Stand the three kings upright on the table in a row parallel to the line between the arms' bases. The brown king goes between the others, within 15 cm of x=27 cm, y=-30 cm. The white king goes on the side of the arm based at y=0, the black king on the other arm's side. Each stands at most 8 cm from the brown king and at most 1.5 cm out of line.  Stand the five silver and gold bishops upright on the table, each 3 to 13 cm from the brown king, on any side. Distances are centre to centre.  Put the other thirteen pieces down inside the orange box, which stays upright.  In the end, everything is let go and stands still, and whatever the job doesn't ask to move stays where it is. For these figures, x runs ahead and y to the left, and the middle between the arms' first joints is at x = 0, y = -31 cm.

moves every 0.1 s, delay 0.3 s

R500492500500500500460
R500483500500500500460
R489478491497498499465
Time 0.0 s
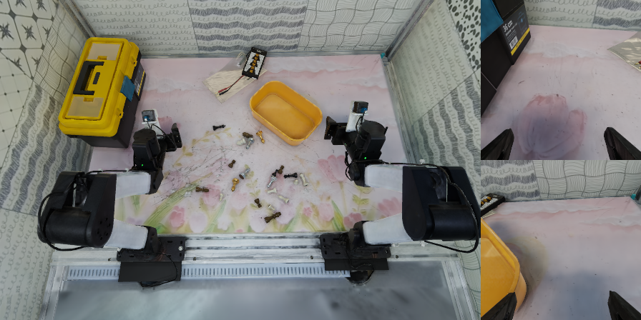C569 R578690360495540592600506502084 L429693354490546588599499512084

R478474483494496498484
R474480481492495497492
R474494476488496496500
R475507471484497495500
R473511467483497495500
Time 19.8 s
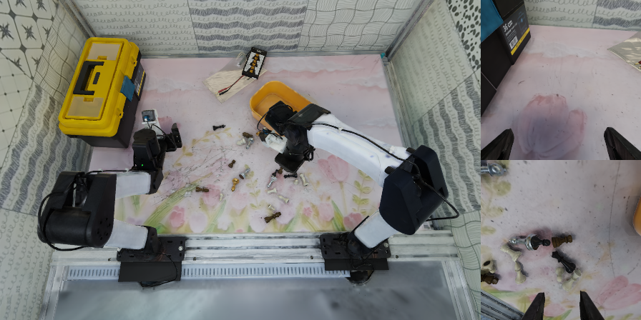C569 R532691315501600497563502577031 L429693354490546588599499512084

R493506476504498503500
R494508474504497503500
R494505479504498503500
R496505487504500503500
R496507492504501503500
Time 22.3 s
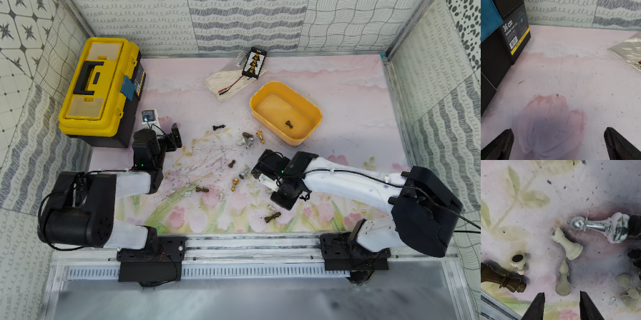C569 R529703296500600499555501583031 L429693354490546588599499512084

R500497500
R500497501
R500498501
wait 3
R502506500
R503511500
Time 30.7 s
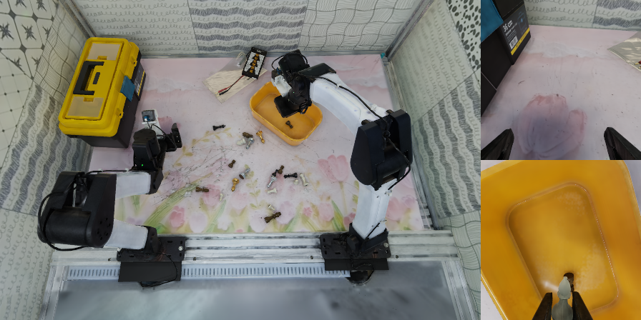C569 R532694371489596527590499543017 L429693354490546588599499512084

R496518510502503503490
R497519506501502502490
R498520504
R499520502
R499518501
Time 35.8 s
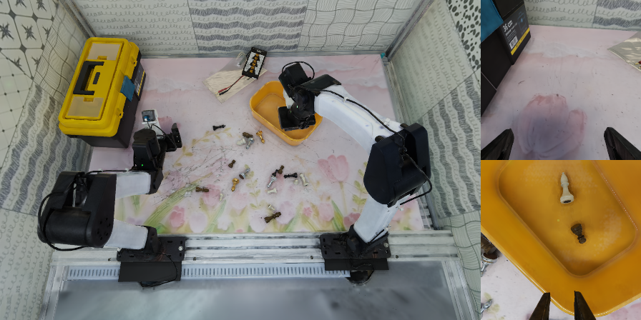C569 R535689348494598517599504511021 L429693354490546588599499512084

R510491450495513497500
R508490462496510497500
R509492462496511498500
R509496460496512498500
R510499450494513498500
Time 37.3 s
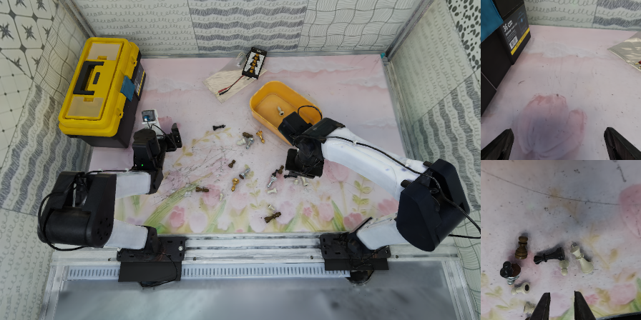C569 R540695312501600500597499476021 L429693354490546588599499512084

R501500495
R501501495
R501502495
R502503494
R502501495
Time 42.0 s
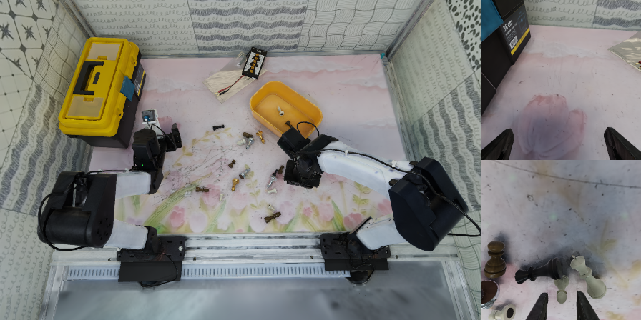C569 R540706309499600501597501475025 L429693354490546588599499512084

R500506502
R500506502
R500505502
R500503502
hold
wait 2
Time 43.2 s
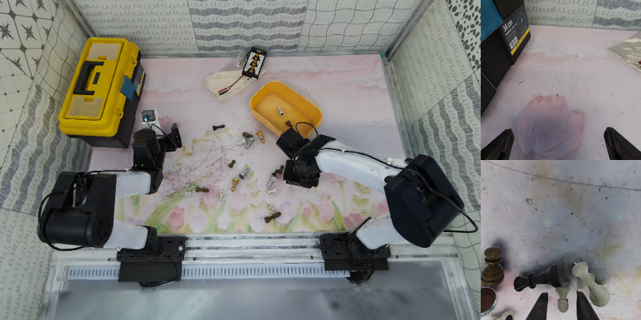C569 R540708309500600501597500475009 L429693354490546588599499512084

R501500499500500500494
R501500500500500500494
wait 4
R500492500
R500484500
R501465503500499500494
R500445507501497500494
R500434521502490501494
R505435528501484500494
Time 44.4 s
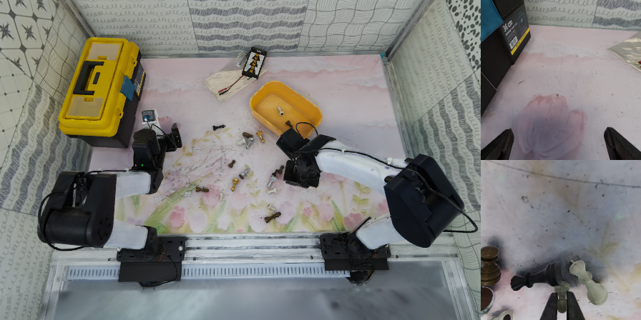C569 R540706309502600499597498475007 L429693354490546588599499512084

R512452532499479498494
R514469531496475497494
R512486519495478496494
R510492522495476497494
R508491528497474498494
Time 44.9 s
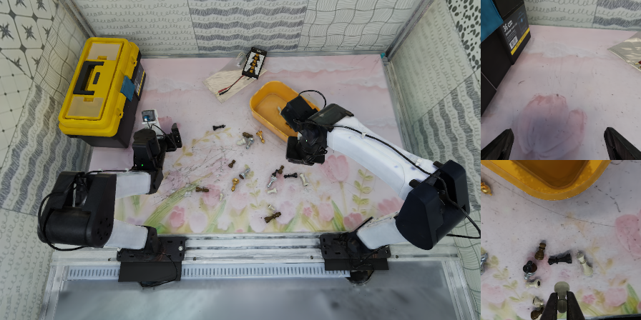C569 R539684323498600505599503489007 L429693354490546588599499512084

R505491526499479500494
R505492530500478501494
R505492531499476500494
R503492528499480501494
R504493531499479501494
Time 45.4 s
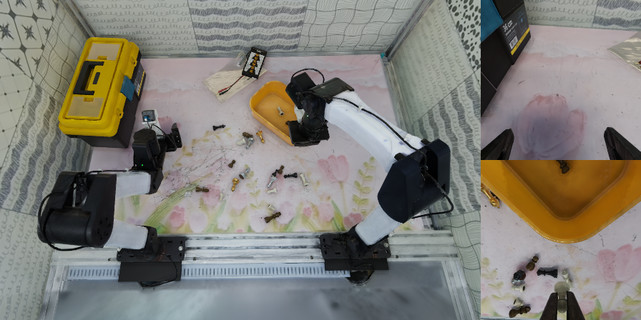C569 R542683333500600501599500514007 L429693354490546588599499512084

R505493531498476500494
R504493526499480501494
R505499528499479501494
R506502528498477500494
R504502526499481501494
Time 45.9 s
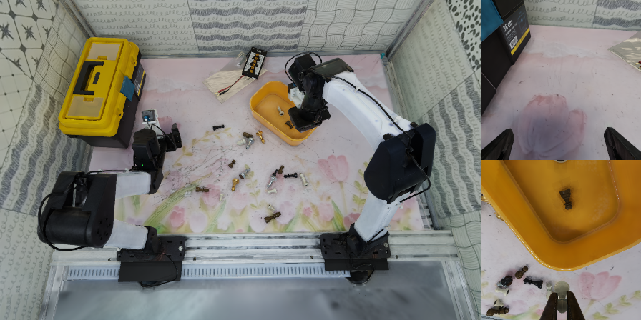C569 R543681349500600502593500537007 L429693354490546588599499512084

R504512526499481501494
R504520522498481501494
R503522525499482501494
R502528521500486501494
R501527516501490502494
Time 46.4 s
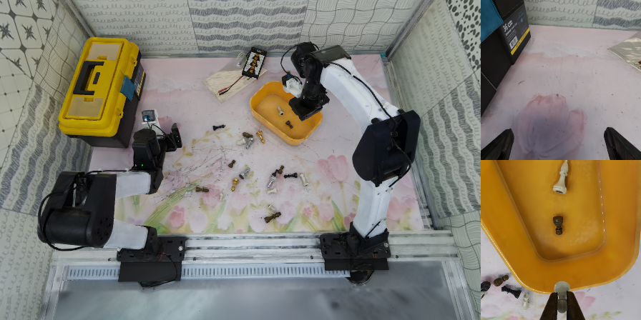C569 R545685358500600500582500557007 L429693354490546588599499512084

R499525512502493502494
R499521509501495502494
R499521506500496502494
R500519505500498502494
R500518503
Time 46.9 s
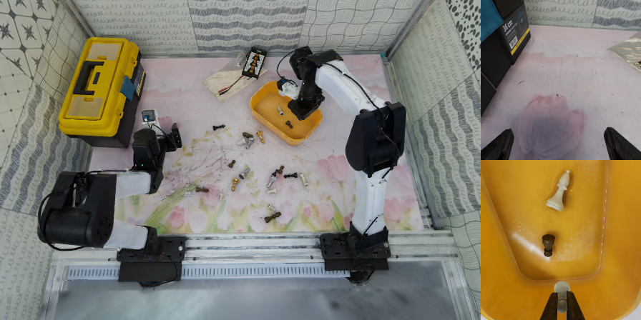C569 R545695363501600500575500566007 L429693354490546588599499512084

R500516503
R500514503
R500511503
R500511502
R501512501
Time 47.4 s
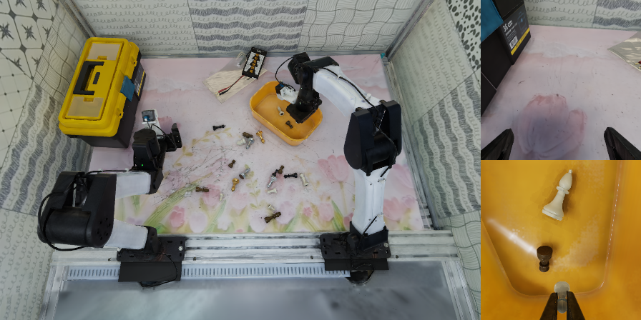C569 R545701364500600500574499567007 L429693354490546588599499512084

R501513500
R501511500
R500508501
R500505501
R500504500
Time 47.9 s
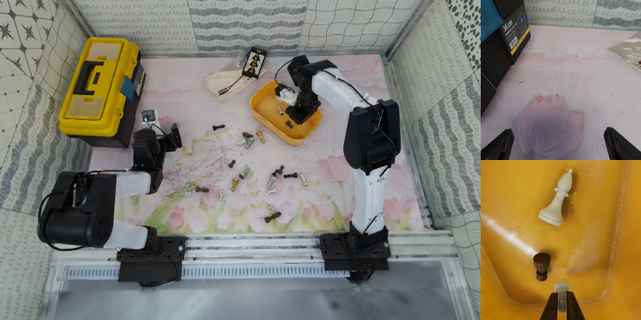C569 R545704364500600501574499567007 L429693354490546588599499512084

R501504500499499502514
R501504500499499502512
R501504499499499502509
R500503500
R500502500
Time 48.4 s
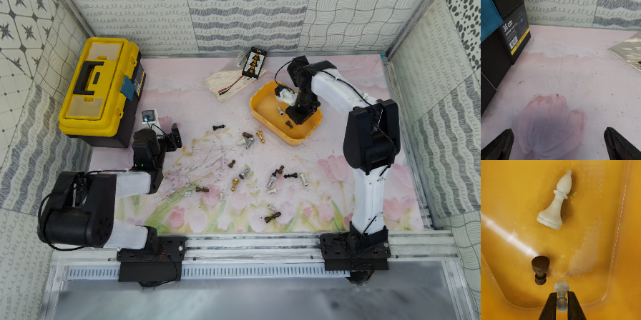C569 R545704364500600501574499567019 L429693354490546588599499512084

hold
hold
hold
hold
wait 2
R498501499
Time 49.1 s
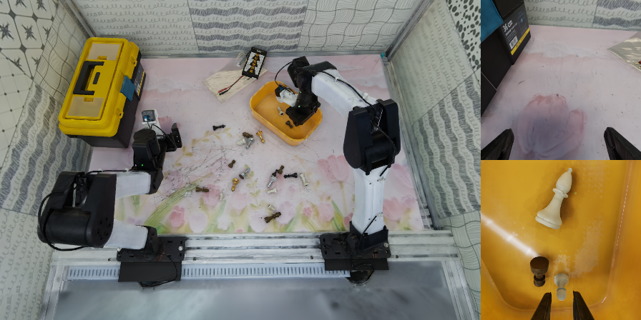C569 R545705364500600501574499567019 L429693354490546588599499512084

R498501499
R498501499
hold
hold
hold
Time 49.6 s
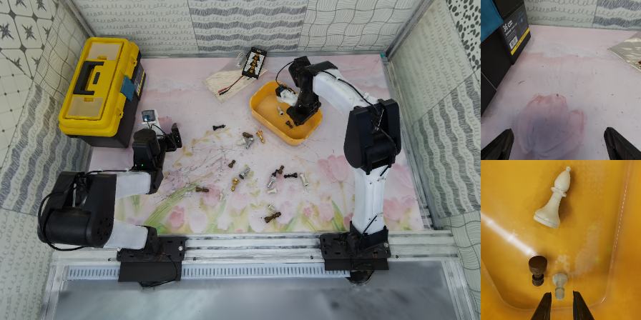C569 R545705364499600501574500568019 L429693354490546588599499512084

R500493500
R500484500
R499464496499498499500
R498444493500497500500
R495444480501492500500
R494451465500487500500
R492456455500484500500
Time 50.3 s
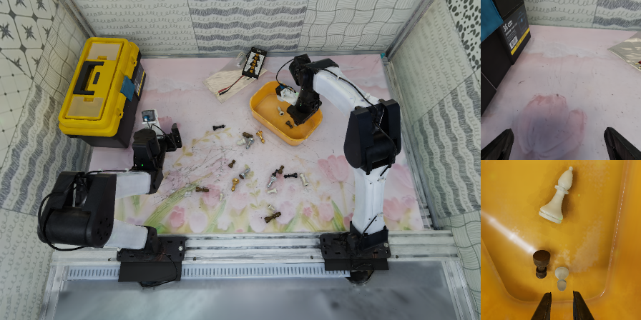C569 R545699365499600500573501568019 L429693354490546588599499512084

R492467466501487500500
R491475467502486500519
R492482464502484500519
R491483459502482500510
R488482460504481501500
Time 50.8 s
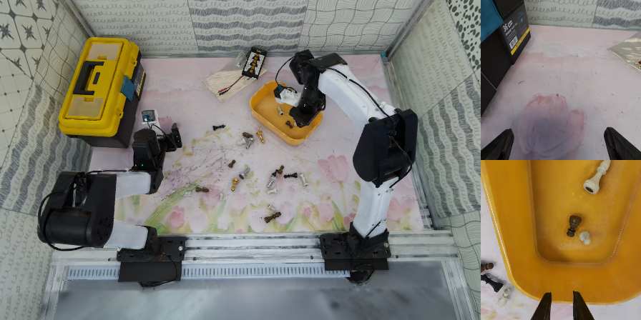C569 R544688353499600498563502578027 L429693354490546588599499512084

R487483462506480502500
R489486463505481502500
R489492463505481502500
R489498464505481502500
R489502464505482502500
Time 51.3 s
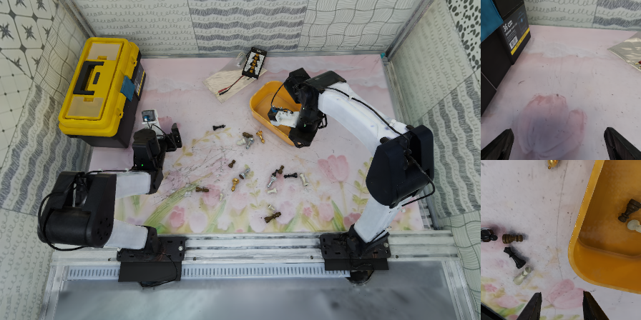C569 R541687334501600495543504590037 L429693354490546588599499512084

R489509470505484502500
R490512479506487503500
R492514485506490503500
R492508493506493503500
R492506499506495503500
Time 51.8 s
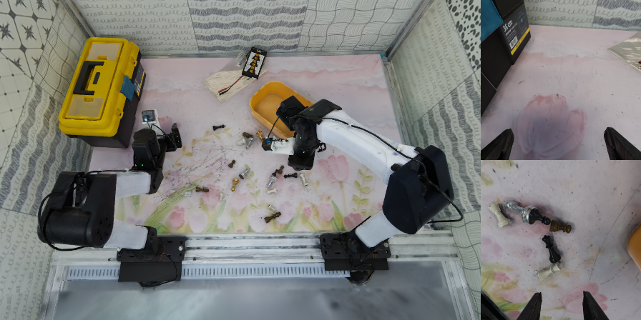C569 R538692318502600494522505597037 L429693354490546588599499512084

R493504503506496503500
R495505502505497503500
R496504502505498502500
R495503502504498502500
R495501502504498502500
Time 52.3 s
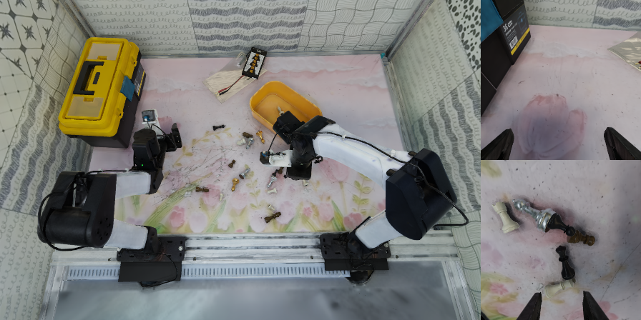C569 R538699315501600496517504598037 L429693354490546588599499512084

R496502501503498501500
R497504500503498501500
R497505500
R497503501
R497500501
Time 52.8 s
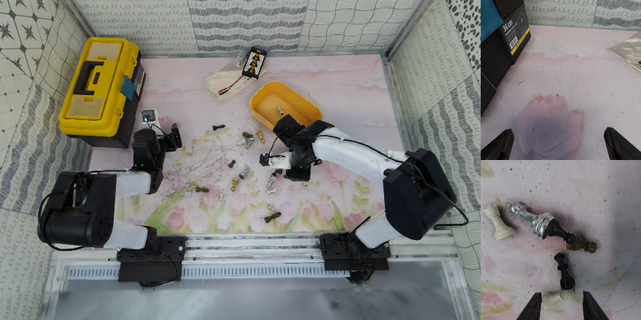C569 R537702316499600498516502599037 L429693354490546588599499512084

R497498501
R498498500
R498498499
R498498499
R498498499
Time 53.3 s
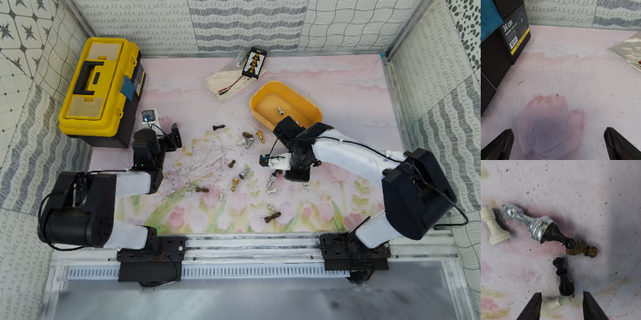C569 R537703316498600499516501599037 L429693354490546588599499512084

R498498499
R498498499
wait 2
R501498501
R501498501
hold
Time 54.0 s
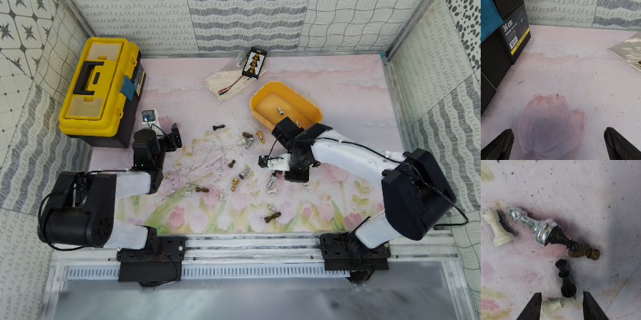C569 R536703315498600499515501599037 L429693354490546588599499512084

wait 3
R502505501500501500500
R503510502
R503514502500502500500
R503515503
R502512503
R502512503
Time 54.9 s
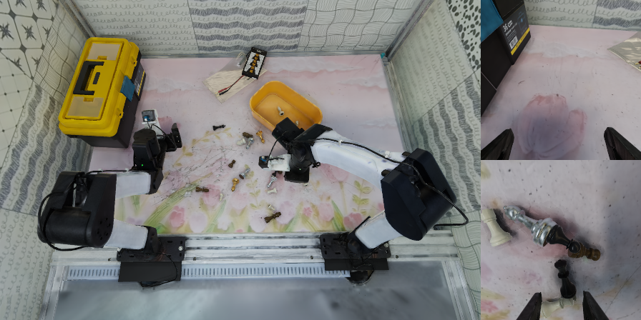C569 R537704315499600499515501599037 L429693354490546588599499512084

R502512503
R503514502
R503512502
R503511502
R503510502
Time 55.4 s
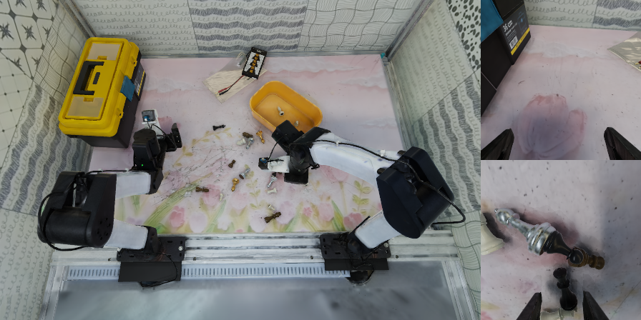C569 R536707315498600500515500599037 L429693354490546588599499512084

R503509502
R503508501
R503506501
R503505501
R504505501
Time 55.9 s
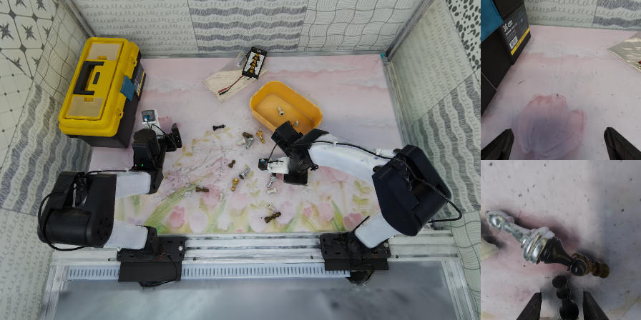C569 R536709316498600500515500599037 L429693354490546588599499512084

R504505501
R504505501
R504506500
R504505500
R503505500
R502504500
R502504500
R502504500
R502504500
R502503500
R502502500
hold
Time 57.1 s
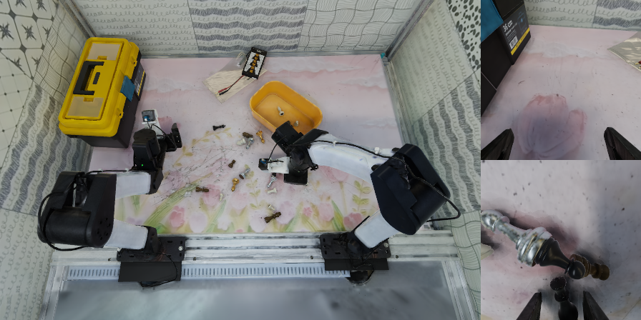C569 R537710316499600500515500599037 L429693354490546588599499512084

hold
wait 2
R500500500500501500463
R500500500500500500463
R500500500500500500485
R500500500500500500485
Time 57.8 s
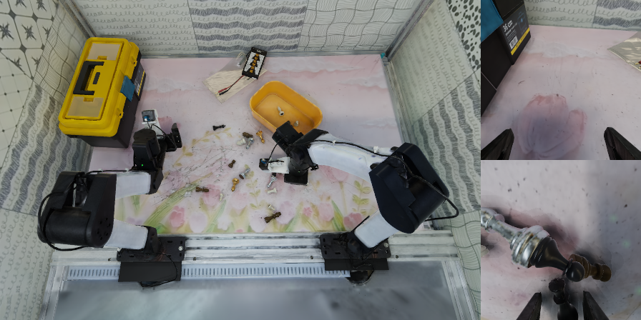C569 R537710316499600500516501599016 L429693354490546588599499512084

R500500500500500500485
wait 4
R500492500
R500484500
R499465504500501500490
R497446509502502501490
R492435527505506504490
R491434538506509505490
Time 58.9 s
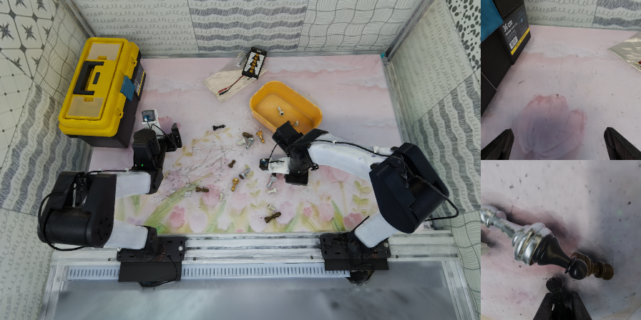C569 R538709315501600497516503599016 L429693354490546588599499512084

R493451540505510504490
R493468537503510503490
R494483532501510502490
R496490521500508501490
R493489526502509503490
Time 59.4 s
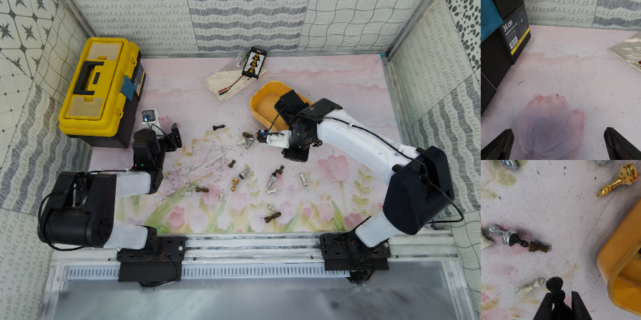C569 R533687332493599509525493597016 L429693354490546588599499512084

R491488532504509504490
R488488542506511505490
R490490533505509504490
R489491534505509505490
R488491538506510505490
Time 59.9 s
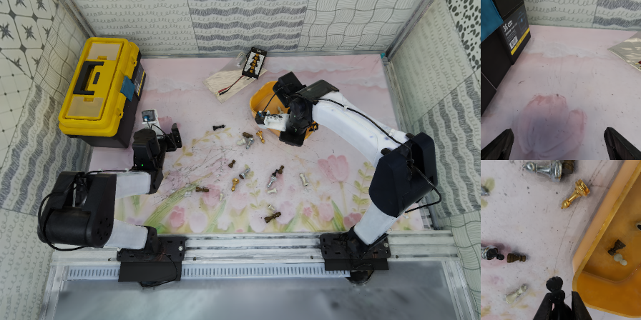C569 R531686343493599510534493594016 L429693354490546588599499512084

R486490546507511506490
R489492535506509505490
R489494535506509505490
R489496538506510505490
R486498548508511506490
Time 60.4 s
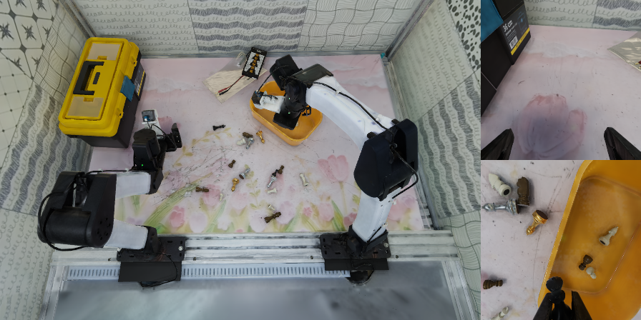C569 R527685357490598517544489589016 L429693354490546588599499512084

R490498537506509505490
R491505534506509505490
R490510535507509505490
R487515542508510505490
R489522537508509505490
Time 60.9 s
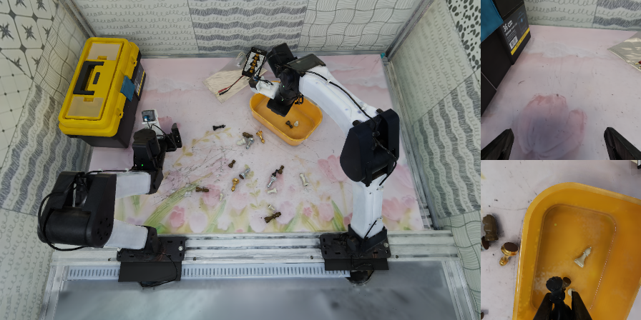C569 R524687369488597522553488584016 L429693354490546588599499512084

R491523529507507504490
R493519522507505504490
R494514517506504503490
R495514513504503503490
R496514511504503502490
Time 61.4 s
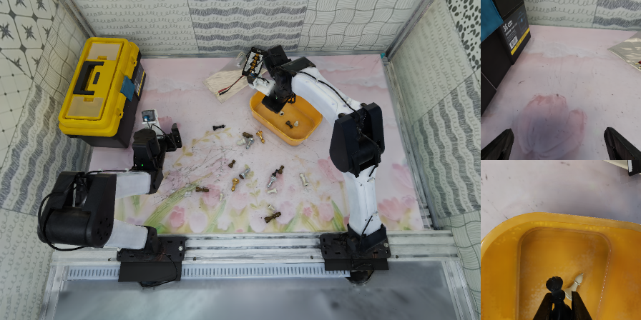C569 R522697378487596526559486579016 L429693354490546588599499512084

R497513509503502502490
R497512507503502502490
R497511507503502502490
R497507507503502502490
R497507508503502502490
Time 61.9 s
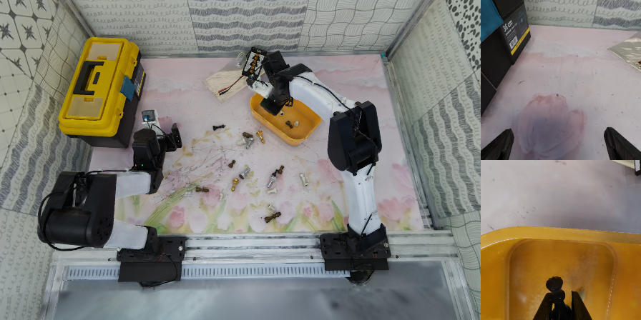C569 R521703380487595528560485578016 L429693354490546588599499512084

R497507508503502502490
R497509506502502501490
R498507505
R498505505
R498502505
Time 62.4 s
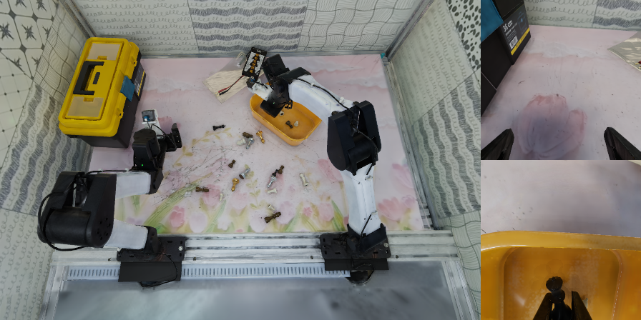C569 R521706380486595529561485578016 L429693354490546588599499512084

R497501505502502501490
R498501505502502501514
R498501505502502501512
R498501505502502501510
R498501504
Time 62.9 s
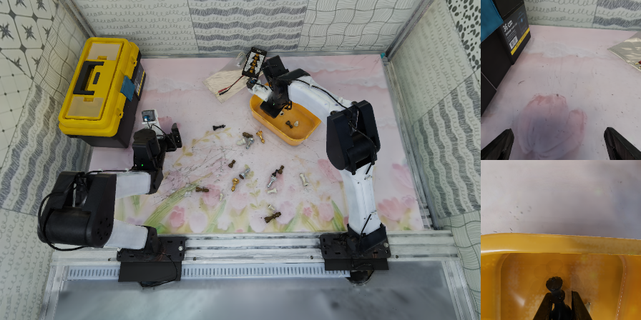C569 R521707380486595529561485578017 L429693354490546588599499512084

R498501504
R498501504
R498501503
R498501503
R498501503
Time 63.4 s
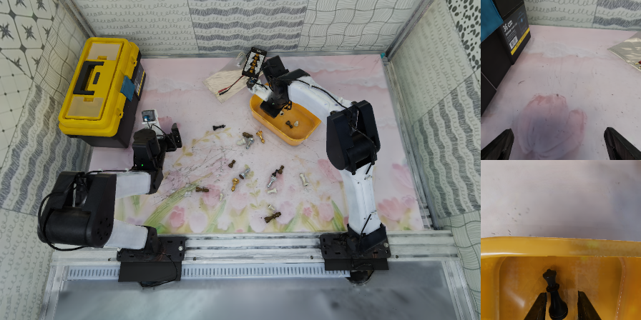C569 R521707381486595530561485577027 L429693354490546588599499512084

R498501503
R498501503
R498501502
R498500502
R498500502
R498500502
R498500502
R498500502
R498500502
R498500502
R498500502
R498499502
R498498501
R498498501
